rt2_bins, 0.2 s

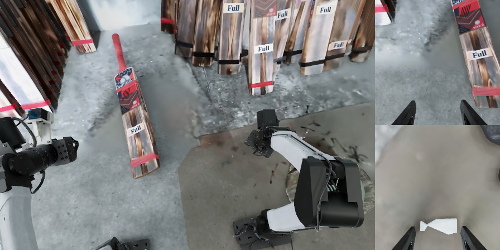R 301 -334 15, 19 -19 -96, -72 -69 -1, 59. L 319 333 257, 57 0 -82, 1 -100 0, 58. Camera 65 10 783, 45 -7 -89, -16 -99 0

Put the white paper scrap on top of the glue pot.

0 128 128 128 128 127 128 116 128 128 128 128 128 128 99
